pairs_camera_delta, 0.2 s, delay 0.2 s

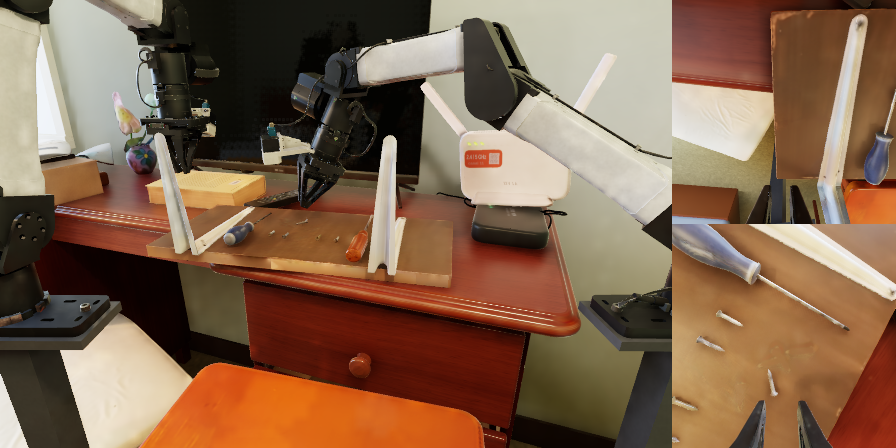R -58 -47 761, -39 87 31, -24 -42 88, 25. L -284 -106 743, 0 94 34, 97 8 -24, 15. Camera 289, -1 -94 -35

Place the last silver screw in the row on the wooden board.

R: position x=-5 y=+11 z=-2 rotation rx=-1.0 ry=-1.7 rz=-0.1 grip=-1 | L: position x=+0 y=+0 z=+0 grip=+1
